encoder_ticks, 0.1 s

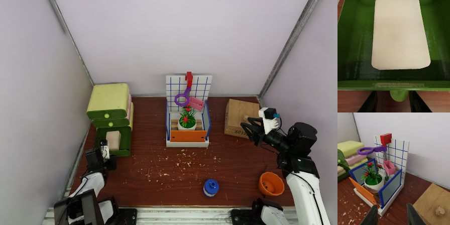R joints -15 48 43 -9 -49 -12, 299 -252 308, 79 57 -21, 58 -81 -1, 38. L joints 21 64 14 4 8 11, 264 377 42, 68 10 -73, 11 -99 -3, 44. Camera -117 54 883, 63 2 -78, 1 -100 -1
1874,2598,2535,1950,1486,1910,38,2285,2778,2209,2091,2140,2176,44

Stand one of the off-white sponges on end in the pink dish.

1874,2598,2535,1950,1486,1910,38,2286,2777,2210,2105,2170,2172,46
